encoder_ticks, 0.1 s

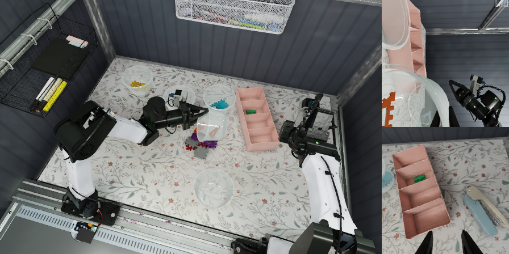R joints -2 77 59 -26 -5 1, 387 -310 192, 71 5 -70, 0 -100 -7, 35. L joints -28 112 49 60 32 -88, 398 -10 174, 49 -87 -3, 0 -4 100, 8. Camera -94 -89 864, 51 14 -85, 25 -97 0
2027,2925,2716,1755,1996,2058,35,1734,3320,2610,2727,2414,1050,8

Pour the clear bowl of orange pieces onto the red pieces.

2027,2925,2716,1755,1996,2058,36,1768,3397,2575,2961,2477,899,5
